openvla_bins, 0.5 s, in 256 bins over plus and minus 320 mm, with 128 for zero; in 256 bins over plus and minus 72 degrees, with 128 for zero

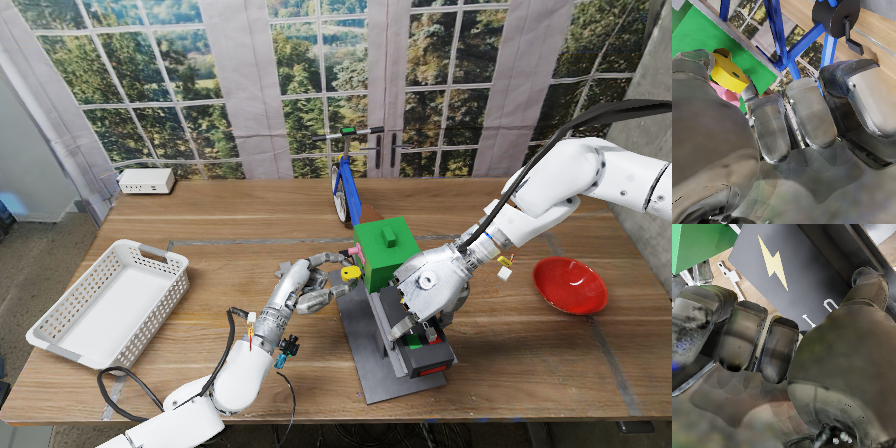R 140 171 719, -5 54 84, 97 -18 17, 69, tips -46 -127 240, -45 -212 240, -11 -149 138, 9 -149 135, 27 -154 126. L 29 97 806, 95 -4 30, -26 -64 72, 28, tips -52 149 232, -52 186 233, -27 152 133, -6 155 129, 17 164 122. Camera 850, 0 -70 -71

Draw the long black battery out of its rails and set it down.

131 135 122 128 128 128 68 128 128 128 128 128 128 128 128 128 128 128 128 128 128 128 128 128 128 128 128 128 0 128 128 128 128 128 128 128 128 128 128 128 128 128 128 128
